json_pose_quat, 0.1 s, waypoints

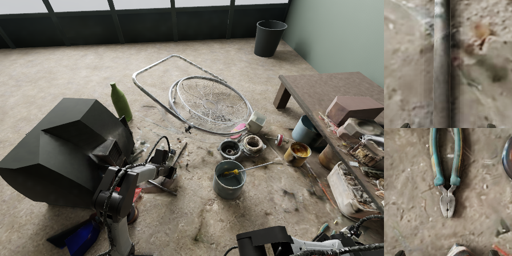R 57 -503 118, 26 -35 -90, -79 -61 0, 65. L 425 113 14, 48 -21 -85, -40 -92 0, 57. Camera -64 -39 884, 68 3 -73, 3 -100 -2
{"right": {"position": [0.057, -0.503, 0.118], "rotation": [0.099, 0.875, -0.430, 0.200], "gripper": 0.065}, "left": {"position": [0.425, 0.113, 0.014], "rotation": [0.055, 0.942, -0.198, 0.266], "gripper": 0.057}}

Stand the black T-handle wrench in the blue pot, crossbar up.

{"right": {"rotation": [0.099, 0.876, -0.429, 0.197], "gripper": 0.066}, "left": {"position": [0.424, 0.117, 0.008], "rotation": [0.052, 0.944, -0.201, 0.256], "gripper": 0.056}}
